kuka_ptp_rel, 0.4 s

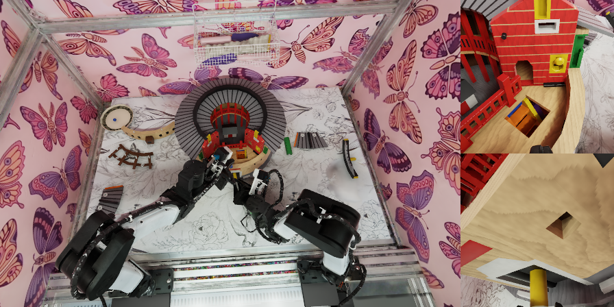R joints 52 113 26 66 25 56, 307 -28 51, 85 40 -34, 5 -71 -70, 19. L joints -38 97 42 35 12 6, 345 -8 149, 60 -73 -33, -77 -64 -1, 0. Camera 25 7 869, 44 -2 -90, -6 -100 -1

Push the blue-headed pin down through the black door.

R: PTP_REL {A1 1.22, A2 -2.53, A3 -2.14, A4 -0.68, A5 1.18, A6 0.58}
R: GRIP(20.2)
